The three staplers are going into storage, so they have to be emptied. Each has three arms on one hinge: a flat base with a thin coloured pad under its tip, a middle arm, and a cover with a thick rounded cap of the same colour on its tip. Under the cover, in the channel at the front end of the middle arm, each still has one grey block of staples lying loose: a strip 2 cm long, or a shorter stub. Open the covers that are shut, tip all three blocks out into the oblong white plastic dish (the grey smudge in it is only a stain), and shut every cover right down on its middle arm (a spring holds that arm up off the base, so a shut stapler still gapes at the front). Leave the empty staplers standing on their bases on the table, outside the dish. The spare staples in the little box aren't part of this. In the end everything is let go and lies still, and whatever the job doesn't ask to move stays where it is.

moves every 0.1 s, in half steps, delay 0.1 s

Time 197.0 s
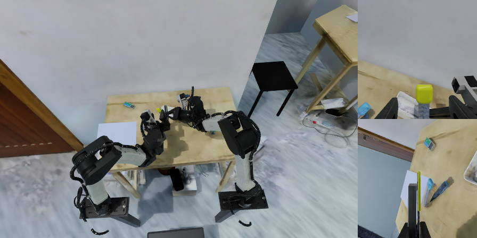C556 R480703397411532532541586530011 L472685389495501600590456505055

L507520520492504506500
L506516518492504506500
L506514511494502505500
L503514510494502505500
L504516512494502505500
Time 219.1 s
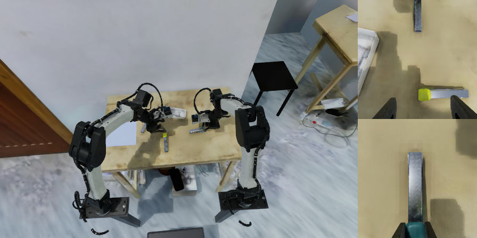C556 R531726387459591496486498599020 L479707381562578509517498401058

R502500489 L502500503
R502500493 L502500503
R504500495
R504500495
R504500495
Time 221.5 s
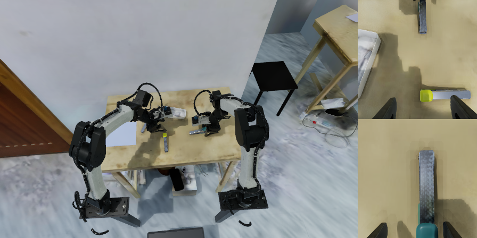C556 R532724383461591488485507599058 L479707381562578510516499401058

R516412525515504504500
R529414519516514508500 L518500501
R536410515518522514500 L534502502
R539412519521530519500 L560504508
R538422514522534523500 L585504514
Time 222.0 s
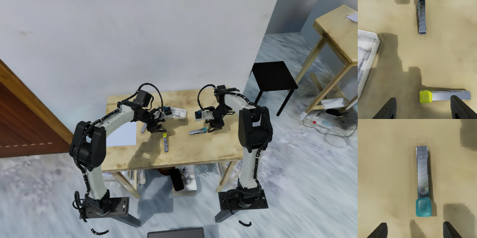C556 R538715384457590493494505600058 L483710380562578507515498401058

R530438510519536523500 L595496522501496502500
R524446519522536523500 L594490530504494502500
R522444533527536523500 L591488532507490502500
R524440539529536523500 L591492532505490504500
R518444541531528519500 L567494527505490504500
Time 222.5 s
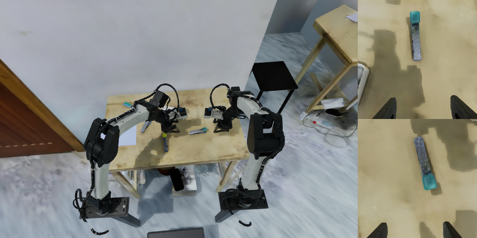C556 R545711381449586502514506599058 L502711382562578506513498401058

R518444539531528519500 L569496526504490502500
R520444537531530519500 L571498525502490503500
R527440537530536520500 L587498528502490503500
R521442539530528517500 L567500517502492503500
R527438540531532519500 L562514509499492506500
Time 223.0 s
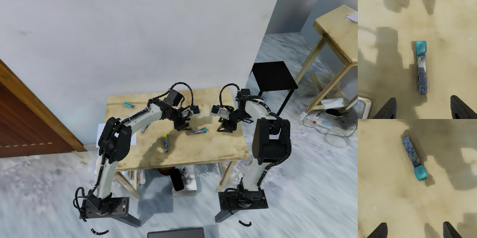C556 R549709381444582512529506596058 L516711385563577508513500401058

R530438537533534521500 L554524512499490506500
R531440535531534519500 L551522519501490504500
R536432538534538519500 L538526512499492506500
R535432541534538519500 L528518511501492504500
R533434538533534518500 L519510513502492503500
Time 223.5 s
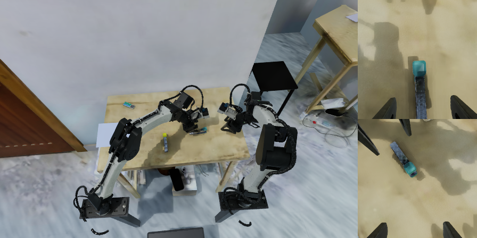C556 R555706381441577526547507588058 L523717385562578507514498401058

R531436539535532517500 L514504512502492503500
R526438538533528515500 L513498511504494502500
R525440537532524513500 L513494511506494501500
R525438537533522511500 L513492511506494501500
R522440536533520508500 L513492511506494501500
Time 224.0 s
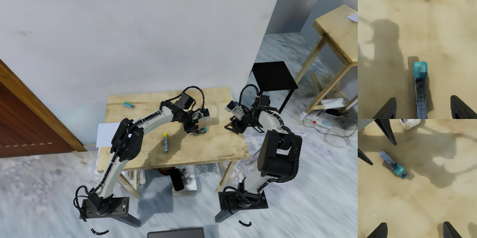C556 R559703382441571538562509578058 L523718386561579507515497401058

R521440532533518508500 L513492511506494501500
R524440532533518508500 L513492511506494501500
R521442532532516506500 L513492511506494501500
R515444531531512502500 L513492511506496501500
R510446530530508500500 L509494508
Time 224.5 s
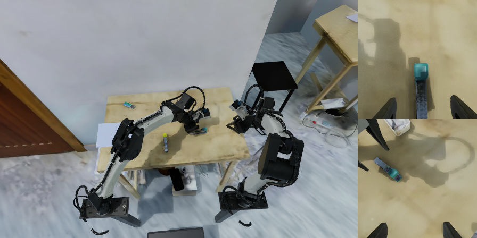C556 R562702383442569544568511573058 L525717386561579509516499401058

R510448530530504500500 L502500506
R509450528530504500500 L498504504
R509450528530504497500 L498504504
R511450529530504497500 L498504504
R510452527530504497500 L498504504
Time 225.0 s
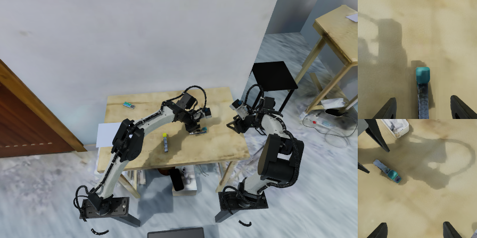C556 R562701383442568544568511573058 L525717387560579510517500401058

R510452527530504497500 L500502503
R510452527530504497500
R510450527530504497500
R510450527530504497500 L500498503
R510454527528502497500 L500498503
R509462526524502499500 L500498503
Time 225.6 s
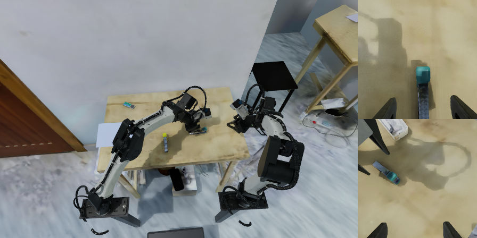C556 R562700383442567547568509573058 L525718387560579510517500401058

R509464526523502498500 L500498503
R509464526523502498500
R509464526523502498500
R509464526523502498500
R509464526523502498500
R509466526523502498500
R509466526523502498500
R508468524520502497500
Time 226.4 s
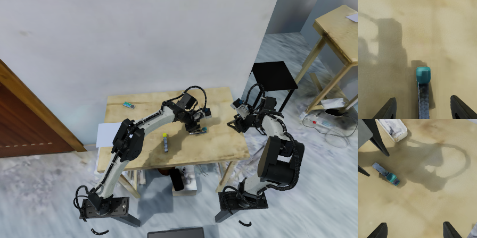C556 R562699384442566548568508572058 L525718387560579510517500401058

R505470521520502497500
R507472520519502499500
R507472520518500497500
R506474518518500497500
R506474518518500497500
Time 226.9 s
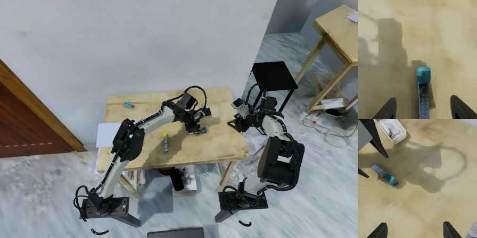C556 R562698384442565549569507572058 L525718387560579510517500401058

R506474518518500497500 L506506501
R506474518518500497500 L510512500
R506474518518500497500 L517524503
R506474518518500497500 L521530502
R506476518516500498500 L524528499
R505482514513500498500 L524524495
R502490509507500500500 L524516495
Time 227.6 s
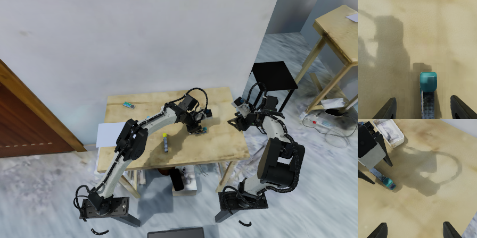C556 R563696386442563552569503573058 L528724388560580510517499401058

R502494506 L520510497
R501496504 L519510499
R502496503 L516510498
R502496503 L516512498
R502498503 L516512495
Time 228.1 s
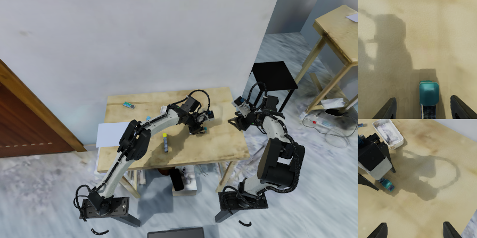C556 R563695386442562553569502573058 L530726388560579510517500401058

R501498504 L514508495
R501498504 L510504493
R501498504 L506500495
R501498504 L505500496
L506500495
L506500495
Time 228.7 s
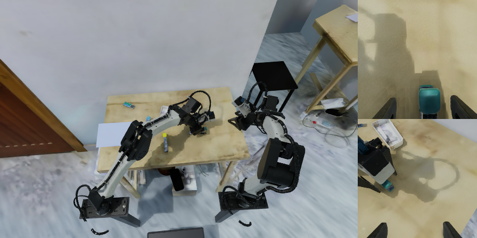C556 R563695386442562553569502573058 L531727388560579510517500401058

L505500496
L505500496
L505502494
L505502494
L505502494
L504502495
L504502495
L505502494
L505502494
L505502494
L505502494
L504502495
L504502495
L502502496
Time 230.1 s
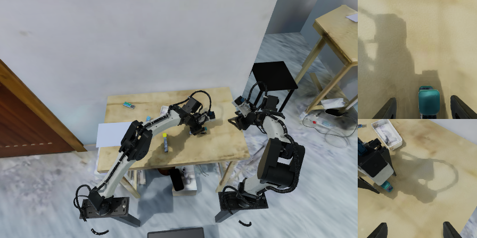C556 R563695386442562554569501573058 L532727388560579510517500401058

hold
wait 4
L500502497498498501460
L500502497498498501460
L500502497498498501461
L499502498500500500480
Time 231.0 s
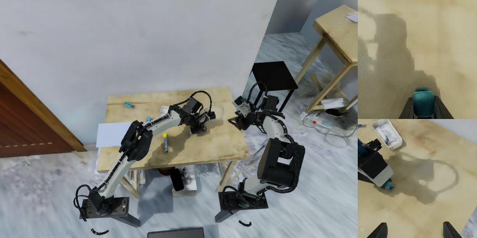C556 R563695386442562554569501573058 L532727388560579511518500402020

L499502498500500500481
L499502498500500500481
L499502498500500500481
hold
L498502497
L498502497
L498502497
L496498495500500493490
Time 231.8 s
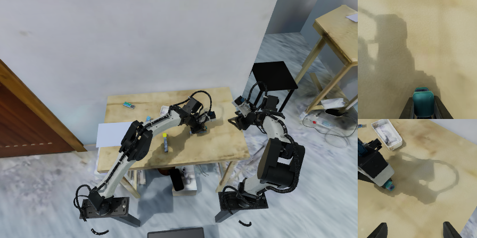C556 R563695386442562554569501573058 L532727388560579511518500402020

L496494495501500487490
L494486495504502475490
L492478496504502465490
L492472493504504458490
L491466494501504454490
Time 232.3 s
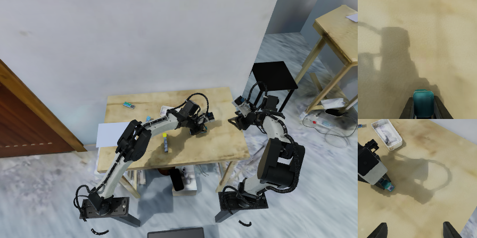C556 R563695386442562554569501573058 L532726388571569515518503402020

L489466496502504452490
L489466496502502452490
L488468494504502452490
L486468495504504452490
L485468493504504455490
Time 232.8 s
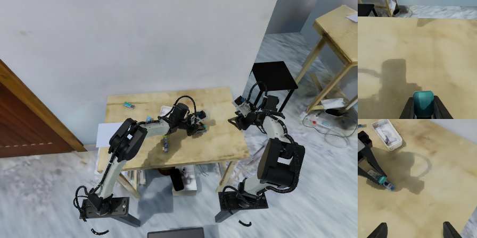C556 R563695386442562554569501573058 L531721388588545517519500402020

L484470492505504456490
L485474493504504465490
L488478494503504473490
L490482497501504482490
L490486500502502489490
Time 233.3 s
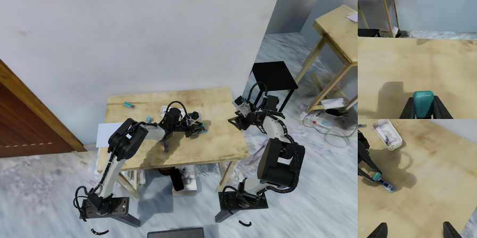C556 R563695386442562554569501573058 L530718386595528518519498402020

L490488503501502492490
L490490503502502493490
L490494503501502494490
L490496503
L490498503
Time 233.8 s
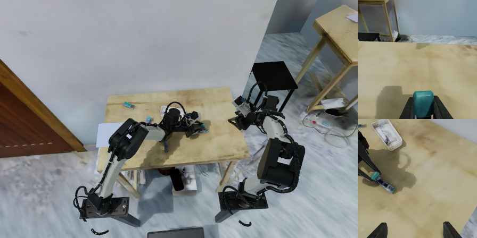C556 R563695386442562554569501573058 L530717386595525518519498402020

L487498502
L487496502
L488496501
L488496504
L488496504
L488496504
L488496504
L488496504
L490498503
L491498502
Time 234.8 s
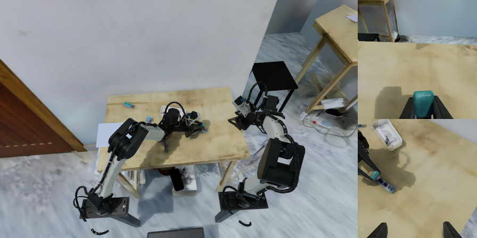C556 R563695386442562554569501573058 L529717387595524517518498402020

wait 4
L500488500
L500478500
L492460506507494502490
L484444509514490505490
L469432518523480511490
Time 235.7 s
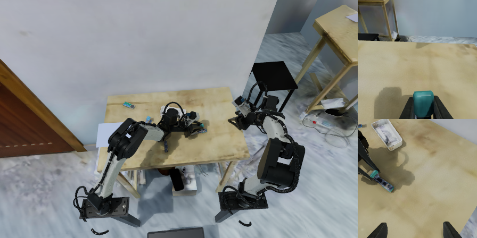C556 R563695386442562554569501573058 L528717386595525517518497402020

L459418528533470515490
L452414540543464518490
L449418545547462520490
L448432548547460523490
L447442546545458527490
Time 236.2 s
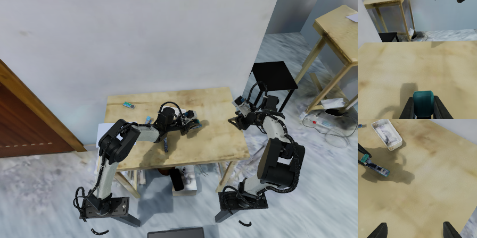C556 R563695386442562554569501573058 L520709391587529539535519408020

L449446545544458530490
L450442544544460532490
L452442543544460532490
L452444540543460535490
L456448535542462536490
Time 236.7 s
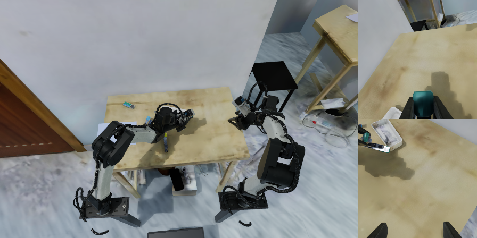C556 R563695386442562554569501573058 L511706398572532561547542422020

L461452531540462538490
L461454531540464540490
L461454531538462542490
L461454534536462543490
L462456536536462543490
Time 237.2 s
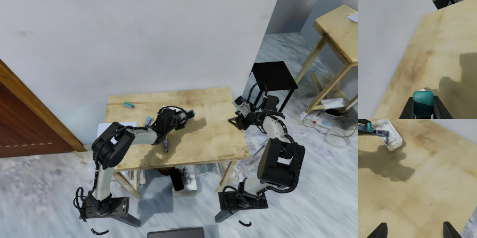C556 R563695386442562554569501573058 L504706403549534580547567443020

L467460539535464544490
L471464541533464545490
L475476543530464547490
L474494539525464551490
L475502536521464552490
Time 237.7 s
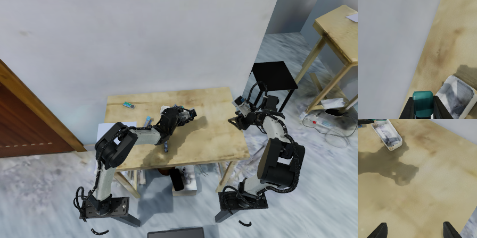C556 R563695386442562554569501573058 L499705409528530591538584461020

L475500533519464553490
L478498531518464554490
L480500527516464555490
L483504517513470555490
L486508511512474556490
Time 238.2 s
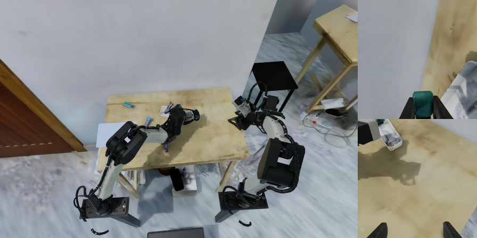C556 R563695386442562554569501573058 L496709415505526596518595474020

L488506504512482553490
L494502502512490551490
L497492500514496549490
L502486499514500547490
L502486496513502545490
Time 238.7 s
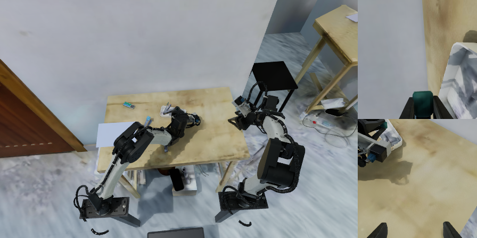C556 R563695386442562554569501573058 L494714416496522598488597478020

L501494492512504546490
L499496488507504547490
L496498488506504548490
L496488488507506547490
L497478490509506546490
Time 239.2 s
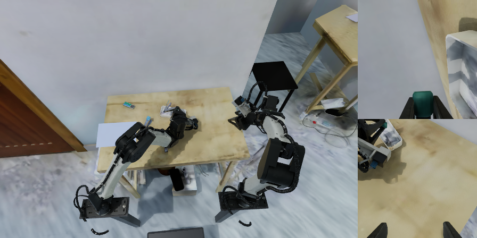C556 R563695386442562554569501573058 L494714416497517598466592483020

L498476491508504538490
L501470494507504530490
L502472496507502520490
L502476496505500514490
L502474496504500509490
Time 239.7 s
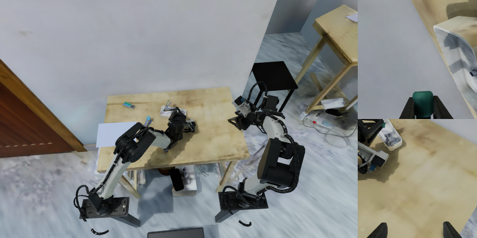C556 R563695386442562554569501573058 L493714415497515599451586486020

L502476496504498505490
L502476496
L504476495
L502476496
L502476496
L502476496
L500476497
L503476498
L503478498
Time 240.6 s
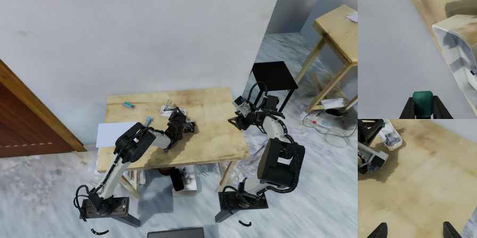C556 R563695386442562554569501573058 L493714415497515599449585486020

L503478498
L503476498
L503476498
L503478498
L503478498
L503478498
L503476498
L503478498
L503478498
L503478498
L503478498
L503478498
L502478499
L502476496502496493490
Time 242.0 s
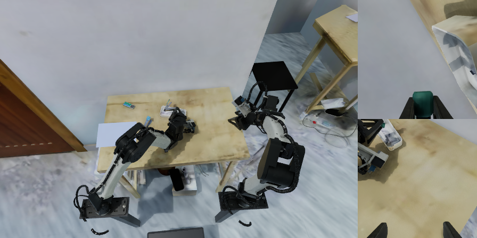C556 R563695386442562554569501573058 L494713414497515599449585486020

L505474494502496489490
L512470486501492474490
L517472480497488462490
L518474474496484451490
L520472473495482446490
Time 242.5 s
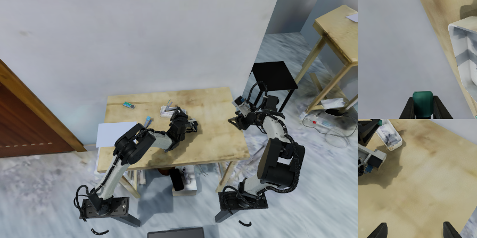C556 R563695386442562554569501573058 L496710411495515599460590485020

L518468477496480441490
L515466477497480438490
L511468477497480438490
L509470476497480438490
L508474474495482439490
